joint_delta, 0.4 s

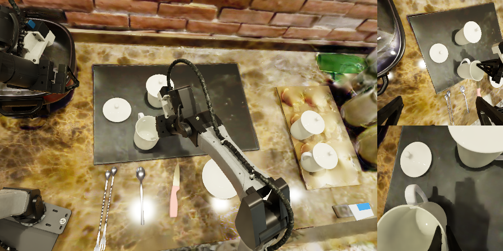R joints 42 115 93 -39 -12 11, 346 48 110, 21 46 -86, 59 -76 -27, 8. L joints 11 76 92 -80 22 -2, 286 305 294, 47 -28 -83, 5 -94 35, 93. Camera 1 14 862, 45 -7 -89, 25 -95 20

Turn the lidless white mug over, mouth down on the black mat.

R460396378666393655492 L503448389621687350500
